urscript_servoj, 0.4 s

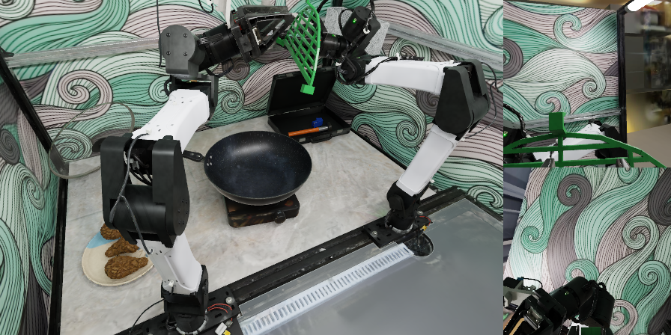R joints 13 84 73 39 -64 97, 329 -79 468, 19 96 21, 37 13 -92, 13. L joints -32 84 79 67 66 -58, 178 14 553, -32 -87 36, -94 34 -3, 37. Camera -291 292 665, 70 -32 -64, -42 -91 -1
servoj([0.2188, 1.4636, 1.2656, 0.6756, -1.1189, 1.6893]) # right
rq_move(220) # right
servoj([-0.5536, 1.4578, 1.3768, 1.1739, 1.1510, -1.0172]) # left
rq_move(154) # left

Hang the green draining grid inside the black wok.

servoj([0.2354, 1.4303, 1.2529, 0.7525, -1.1156, 1.7269]) # right
rq_move(255) # right
rq_move(157) # left
